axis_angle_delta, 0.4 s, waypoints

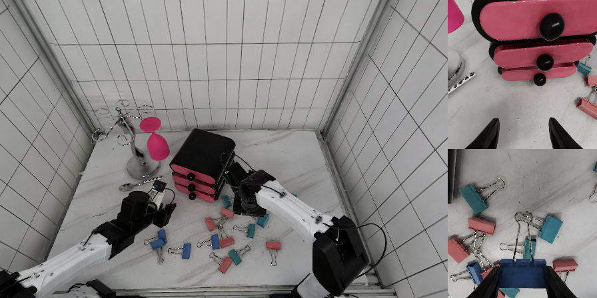R 270 -148 118, 22 -7 -97, -16 -99 3, 49. L 301 141 118, 72 -37 -58, -46 -89 -1, 55. Camera -115 -57 901, 65 -1 -76, -1 -100 0

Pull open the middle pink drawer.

right position: 3.0 -7.6 3.7; rotation: 0.09 0.01 -1.00 13.6; gripper: 0.5
left position: 3.5 -5.8 0.9; rotation: -0.49 -0.85 -0.18 8.8; gripper: 5.6
